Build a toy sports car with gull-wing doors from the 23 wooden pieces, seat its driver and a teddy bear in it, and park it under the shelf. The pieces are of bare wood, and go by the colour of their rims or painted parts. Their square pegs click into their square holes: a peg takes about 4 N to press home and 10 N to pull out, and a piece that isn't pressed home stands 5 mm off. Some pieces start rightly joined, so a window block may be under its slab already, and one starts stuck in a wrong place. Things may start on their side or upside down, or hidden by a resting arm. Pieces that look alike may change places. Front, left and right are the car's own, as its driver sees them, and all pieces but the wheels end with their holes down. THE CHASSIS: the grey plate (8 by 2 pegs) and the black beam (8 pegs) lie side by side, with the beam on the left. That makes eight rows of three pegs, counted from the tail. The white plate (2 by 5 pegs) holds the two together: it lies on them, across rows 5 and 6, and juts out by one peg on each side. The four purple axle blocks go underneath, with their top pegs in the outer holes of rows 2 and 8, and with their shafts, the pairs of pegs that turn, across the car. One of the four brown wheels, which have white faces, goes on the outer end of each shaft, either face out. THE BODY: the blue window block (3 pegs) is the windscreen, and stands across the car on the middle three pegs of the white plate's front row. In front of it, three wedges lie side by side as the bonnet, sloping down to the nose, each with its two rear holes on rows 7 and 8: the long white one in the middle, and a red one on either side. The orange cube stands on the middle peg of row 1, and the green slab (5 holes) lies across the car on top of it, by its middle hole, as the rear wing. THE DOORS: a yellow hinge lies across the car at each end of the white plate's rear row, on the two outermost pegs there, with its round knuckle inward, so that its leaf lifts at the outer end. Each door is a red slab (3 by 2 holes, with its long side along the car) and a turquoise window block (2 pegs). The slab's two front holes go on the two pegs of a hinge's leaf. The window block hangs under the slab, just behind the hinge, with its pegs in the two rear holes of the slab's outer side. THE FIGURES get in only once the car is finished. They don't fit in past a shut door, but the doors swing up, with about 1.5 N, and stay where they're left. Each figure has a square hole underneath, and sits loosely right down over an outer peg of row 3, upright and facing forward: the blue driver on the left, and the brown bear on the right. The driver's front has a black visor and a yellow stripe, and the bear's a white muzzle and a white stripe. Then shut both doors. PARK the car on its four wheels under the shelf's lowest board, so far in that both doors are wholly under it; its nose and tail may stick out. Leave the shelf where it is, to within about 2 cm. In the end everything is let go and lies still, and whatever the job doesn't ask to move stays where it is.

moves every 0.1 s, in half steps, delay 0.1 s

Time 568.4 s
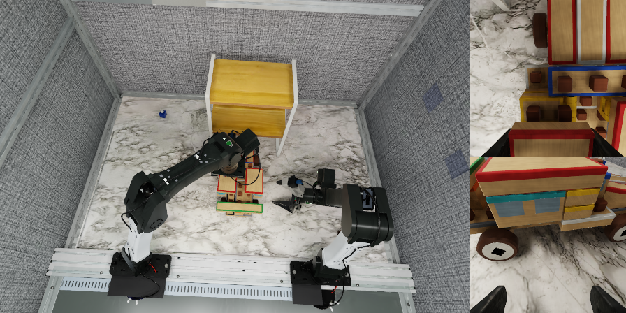C562 R544739338410536524525499597078 L500716349499597523600502493063

R489486489501494510500 L500486504
R489486489501494510500 L502494502
R489486491501494510500 L504496502
R489486489501494510500 L504496502
R489486489501494510500 L504496502
R489486489501494510500 L502498502
R489486489499494510500
R489486489499494510500 L502508506
R489488491501496510500 L503528516502498498490
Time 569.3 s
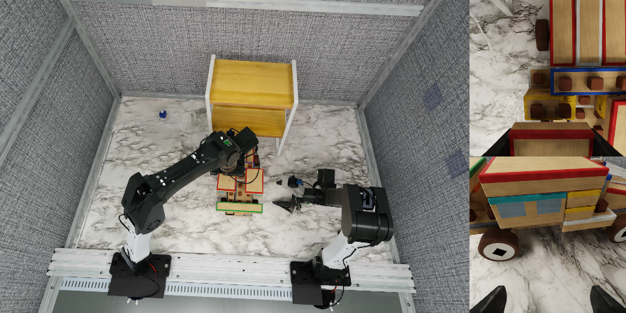C562 R544739338409535523524499597078 L500714349500597525600501494063

R490488493500496508500 L501540518
R492490492500496508500 L499538514
R491490490498496508500 L500530506
R491490490498496508500 L504520504
R491490490498496508500 L502520500
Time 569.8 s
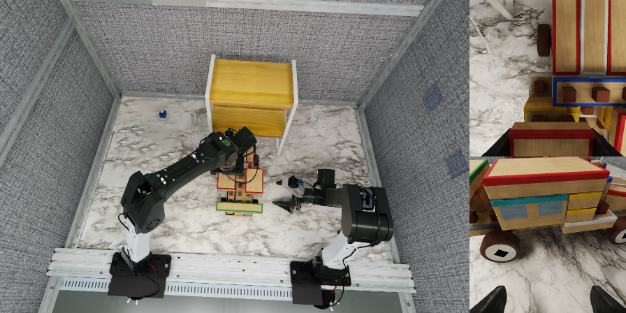C562 R544738338409535523524499597078 L500716351501597526600500496063

R491492490498496506500 L500520498
R492492492498496506500 L500520498
R492492492498496506500 L498520496
R492492492498496506500 L498520496
R492492492498496506500 L500520496
R492492492498496506500 L498520496
R492492492498496506500 L498520498
R492490492498496506500 L500520496
R492492494500496506500 L500520496
R494492494500496506500 L498520496
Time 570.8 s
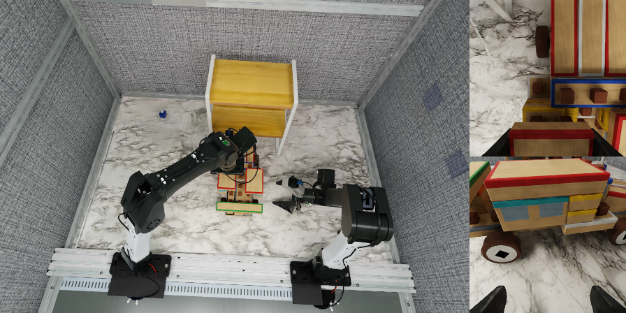C562 R544738337409534522524499597078 L500716352502596526600499496063

R494492494 L498520496
R494494494 L498520496
R494494496 L498520496
R494494496 L498520496
R494494496 L500518498
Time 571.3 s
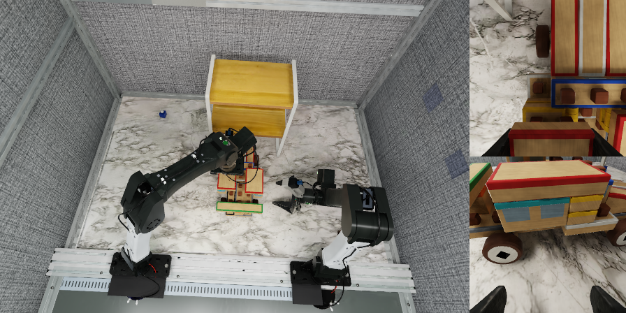C562 R544738337408533522523500597078 L500717352502597526600500496063

R494494496 L502514500
R494494496 L502510500
R494494496 L502510500
R496494496 L500510498
R496496498 L500510498
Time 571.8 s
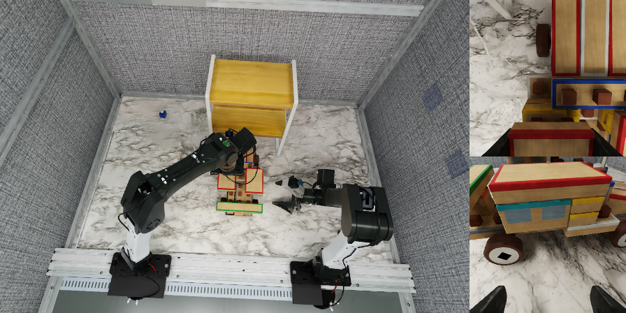C562 R543737337408533522523500597078 L500717352502597526600500496063

R498496498 L500510498
L500510498
L500510498
L500510498
L502508500
L502508500
L502508500
L502508500
L502508500
L504508502
L504508502500502500490
L504508502
L504508502
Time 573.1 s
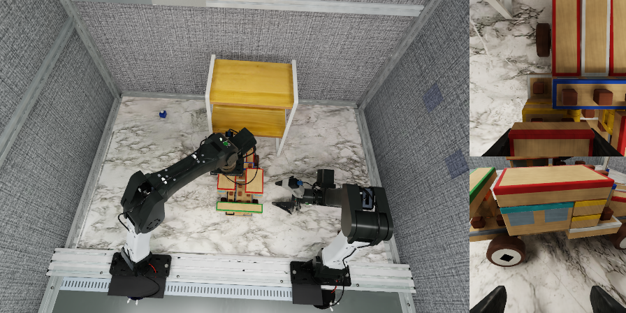C562 R543737337407532521522500598078 L500718352502597526600500495063

L502508500
L502508500
L502508500
L502508500
L502508500
L502508500
L502508500
L502508500
L500508500
L500506500
hold
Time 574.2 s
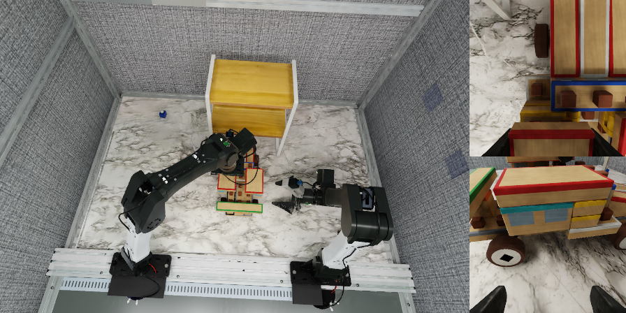C562 R543737337407532521522500598078 L500718352502597526600500495063

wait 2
L500502498
L500504498
L500508498498500502490
L502508498
L500508498
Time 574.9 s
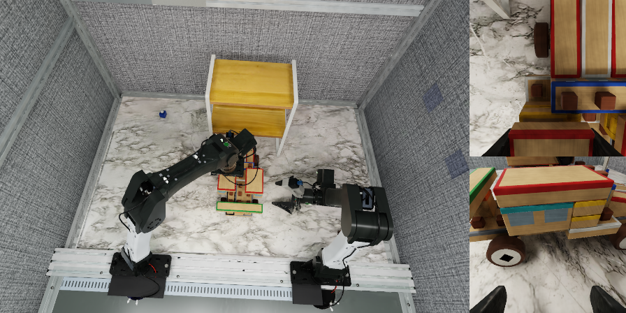C562 R543737337407532521522500598078 L500719352501597526600500495063

L500508498498500502490
L500508498
L500508498496498502490
L500510498
L500510498
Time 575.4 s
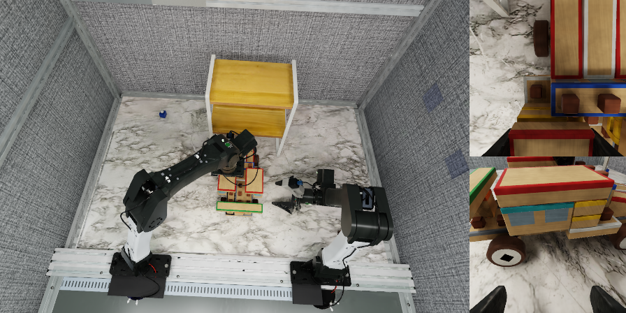C562 R543737337407532521522500598078 L500721352501597525600501495063

L500510498
L500510498
L500510498
L500510498
L500508498
L500500500500500500490
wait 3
L496516494496500502490
L493530488494500502490
L489540485490500505490
L485548477486500509490
L480554469481500511490
L478564461475500513490
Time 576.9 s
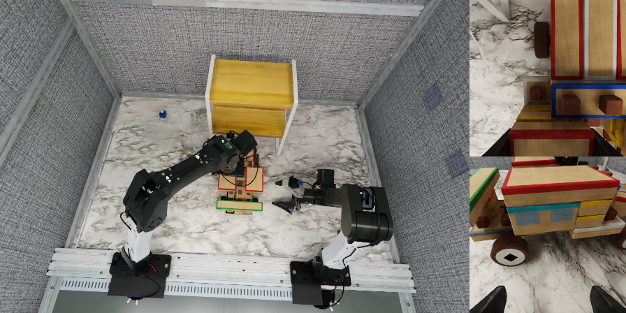C562 R543737337407532521522500598078 L500722353500596528600501495063

L473574455471500516490
L469582450467500518490
L469582450467500520490
L469580450469500518490
L469580450469500518490
L469580450469500518490
L478558461475500513490
L487538475484500507490
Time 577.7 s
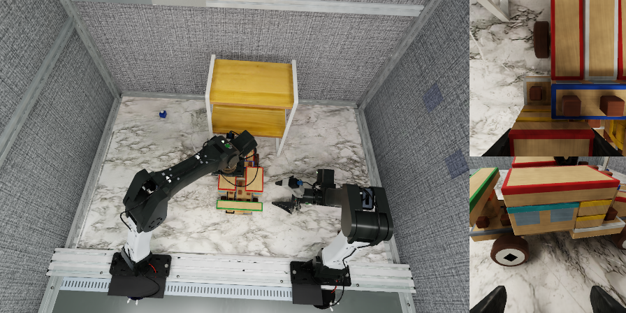C562 R543737337407532521522500598078 L500722353501596528600501495063

L497510488494500500490
L506482502504500494490
L504492498500500496490
L502500492498500498490
L499500490
L500500492
L500500492
L500500492
L500500492
L499500490
L500500492
L500500492
L498500492
L500500492
L498500492
R500500500500500500460 L498500492496500498515
R500500500500502500460 L498500492496500498515
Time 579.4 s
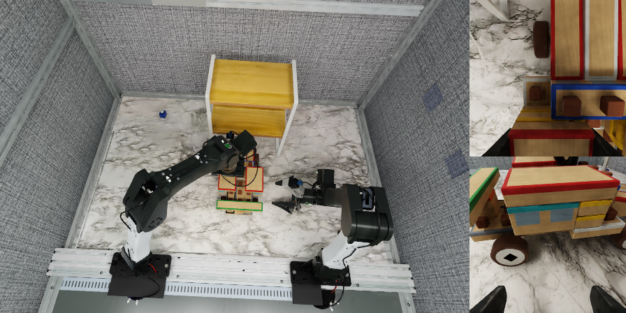C562 R543737337407532521522500598068 L500722353501596527600501495063

R500500500500500500460 L500500492496500498514
R500502498498500500462 L502494496
R500504496498500500472 L500494498
R500504498498500500495 L502492498
L502492500
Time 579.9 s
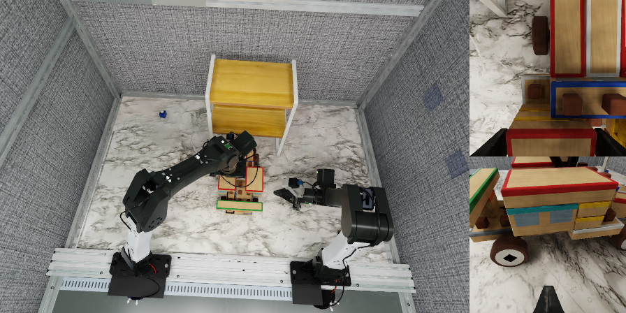C562 R543737337407531521522500598000 L500723352501597526600500495077

L500492498
L502492500
L502492500
L502492500
R498506500498502498500 L502480500
R498510500498504498500 L502468502504500500500
R496518504498510496500 L504430496
R494526506498516496500 L504396492
R490524509498522496500 L452394503504502500500
R489516519500528496500 L396412508498506504500
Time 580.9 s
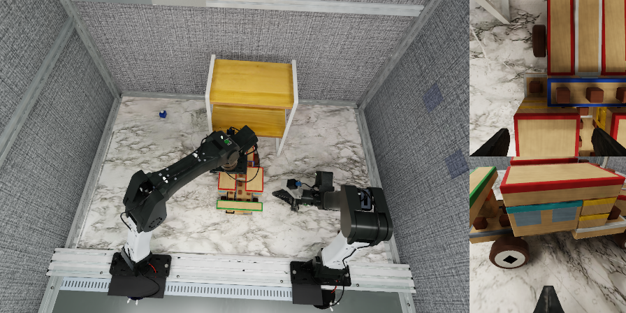C562 R541738336408531523525501597000 L501714353503596527600498495077

R481508523502524498500 L342444507494512506500
R471500528504522498500 L316452510496514504500
R475498527504516498500 L321468492500522500500
R483500523502514498500 L339480481502528498500
R499504522502514498500 L362494472506532496500
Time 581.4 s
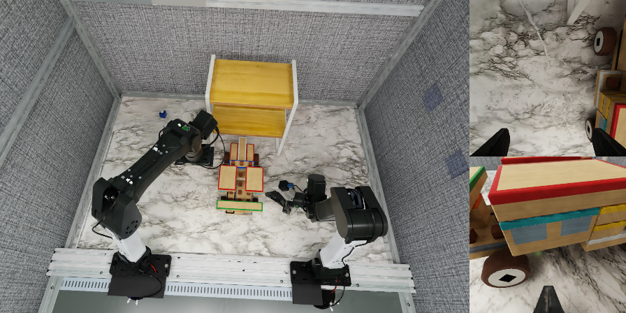C562 R535739337410532529531500595000 L469709354499598521600503495077

R505508514500512498500 L380496475510532493500
R507510510500510498500 L411496477514530493500
R506510506498508496500 L433494482516528493500
R506512504498508496500 L463490490516524493500
R504512502498508496500 L482486495514518493500
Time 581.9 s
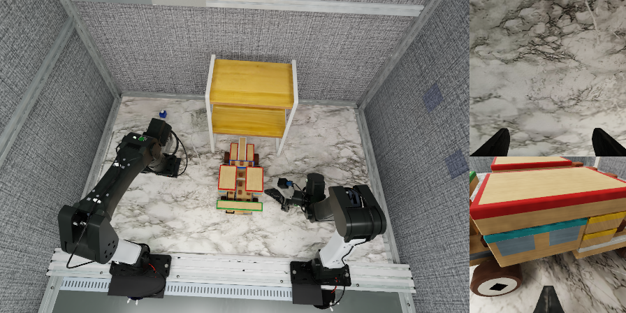C562 R534738339410531532533500594000 L444713347501598519599502485077

R504512502498506496500 L498482504512514495500
R504510502498506496500 L502480506512510495500
R506510502500506496500 L504478506512508495500
R506510502500506496500 L502480504510506495500
R506510502500506496500 L502480502510504495500
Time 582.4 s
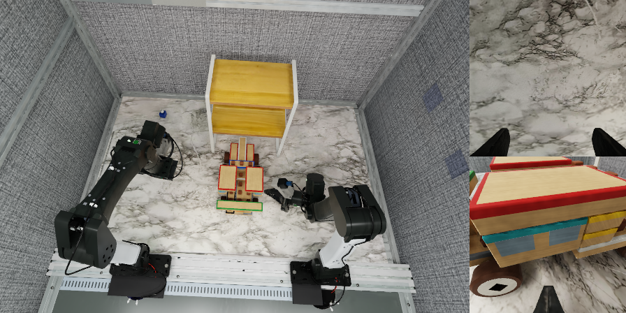C562 R534738339411531532534500594000 L443713347504598521598501479077

R506510502498506496500 L500480502510502495500
R506510502498506496500 L500480502510502495500
R506510502500506498500 L500478502510502495500
R504508502 L502478502510502497500
R504508502 L502478502510502497500
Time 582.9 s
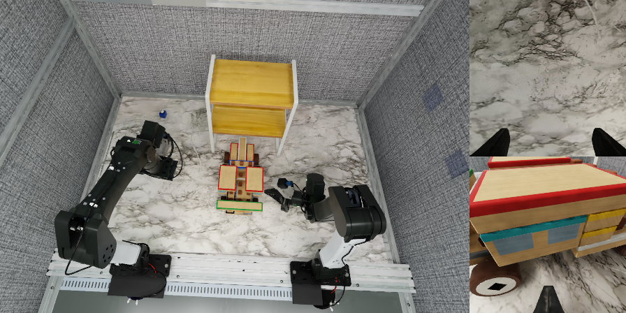C562 R535739339411532533534500594000 L443714347504598520598500479077

R504508502 L502478502510502497500
R504508502 L502478502510502497500
R504508502 L502478502510502497500
R504510502 L502480502508502498500
R504510502 L500488502506502498500
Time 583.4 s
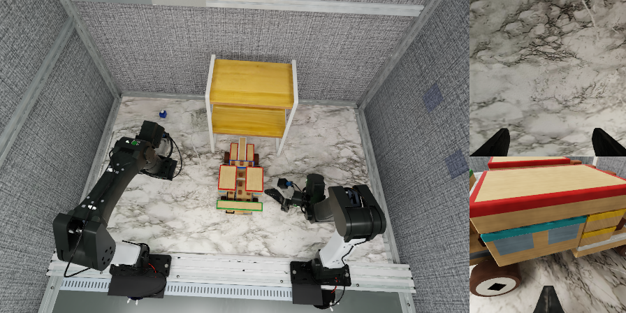C562 R535739339411531533535499594000 L443712347504597523598500479077

R504508502 L500494504
R504508502 L502498504
R504508502 L502498502
R504508502 L502498502
R504508502
R504508502
R504508502
R504506502
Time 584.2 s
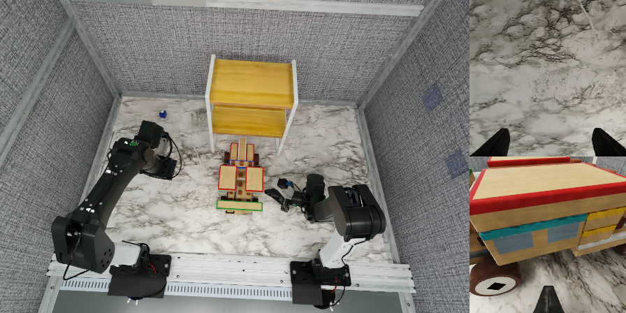C562 R535739339411532533535500594000 L443711347505597524598500479077

R502504502
hold
hold
hold
hold
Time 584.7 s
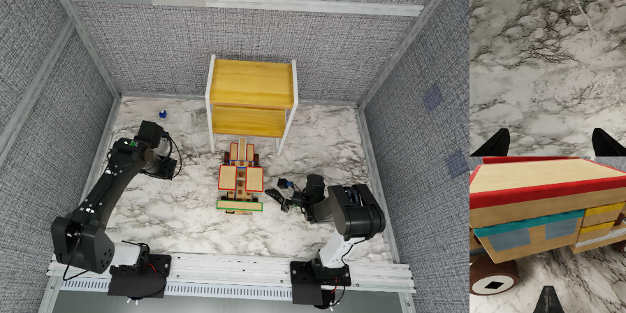C562 R535739339412532534536500593000 L443711347505597524598500478077

R492500500
R482500503
R470498504
R466496504
R466492508
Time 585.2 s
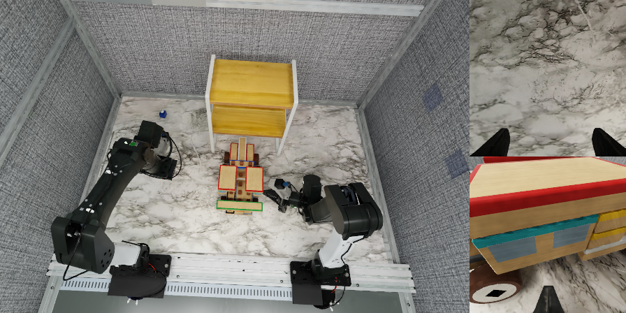C562 R532740339412533533535500594000 L443711347506597524598500478077

R468490510
R477488511
R485484511
R497468514506502502500
R503452516512500503500
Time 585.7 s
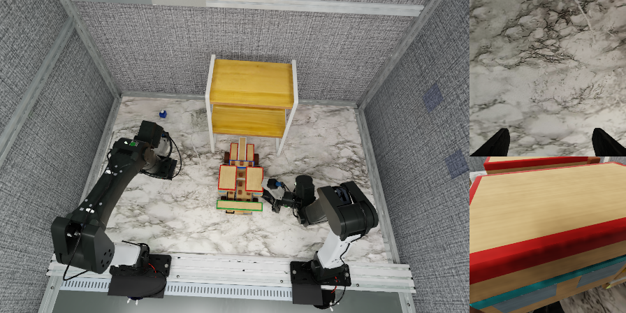C562 R526740338412533533535501594000 L443711347506597524598500478077

R507440516512498503500
R511438511510498503500
R511436509508496504500
R506428508508494504500
R498424506508492504500
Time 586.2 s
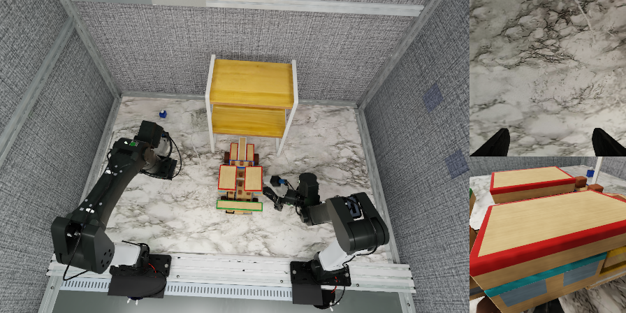C562 R528733339412533535537501593000 L443711347506597524598500478077

R494422504508492504500
R490426503506492504500
R488434501506494504500
R486440501504494504500
R480444501504494502500
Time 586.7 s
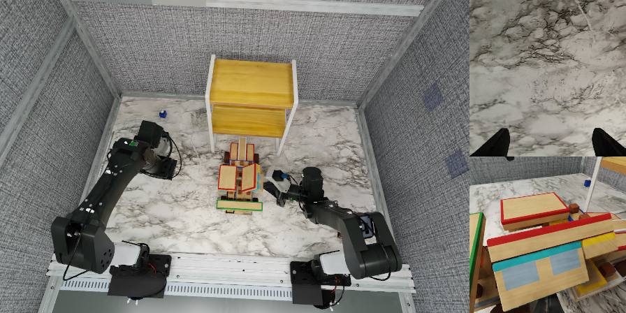C562 R528724339412533535537500593000 L443711347506597524598500478077

R476444503504494502500
R472446504504496504500
R476452503504496504500
R478460503504498502500
R482464503506496502500
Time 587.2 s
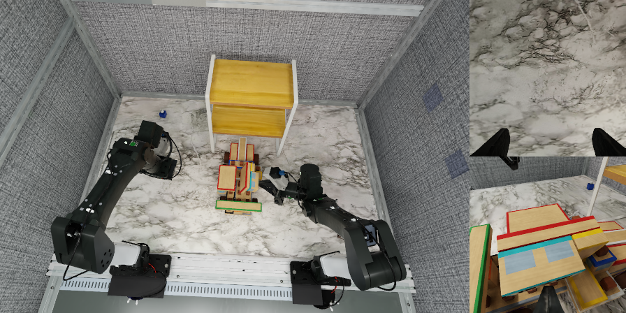C562 R526719339412534533536502593000 L443711347505597524598500478077

R484466501506494504500
R488470501506494504500
R488472501506496504500
R488472501506496504500
R490472501506496504500
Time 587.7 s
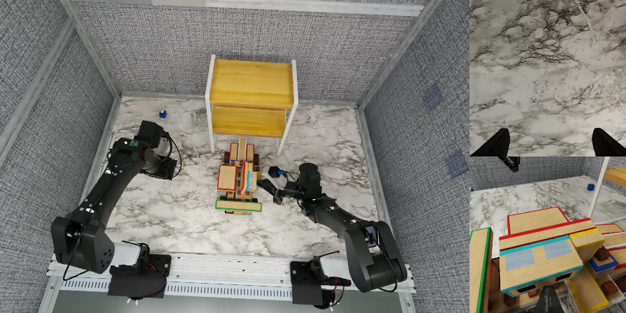C562 R525718339412534533536502593000 L443711347505597524598500478077

R492474502506498502500
R496476506506500502500
R496476506506500502500
R496476506506498502500
R496476506508498502500
R496476506508498502500
R496476506508498502500
R496476506508498502500
R496476506508498502500
R496478506508498502500
R496478506508498502500
R496482504506498502500
